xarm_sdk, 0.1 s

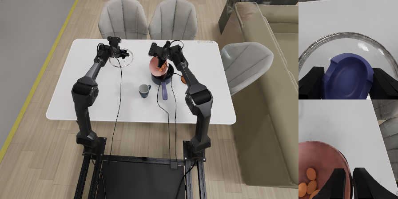R 498 -77 248, 62 27 -74, 78 -32 53, 7. L 552 180 198, 65 -12 -75, -19 -98 0, 52. Camera -193 -46 955, 48 3 -88, 4 -100 -1
right.set_servo_cartesian([497.8, -76.9, 247.8, 144.1, -24.2, 84.4])
right.set_gripper_position(70)
left.set_servo_cartesian([552.0, 180.3, 198.1, -179.8, -41.5, -11.0])
left.set_gripper_position(546)

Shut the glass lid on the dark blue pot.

right.set_servo_cartesian([480.3, -51.6, 241.6, 142.8, -20.5, 91.9])
right.set_gripper_position(4)
left.set_servo_cartesian([547.2, 212.9, 202.9, -180.1, -40.1, -7.5])
left.set_gripper_position(117)
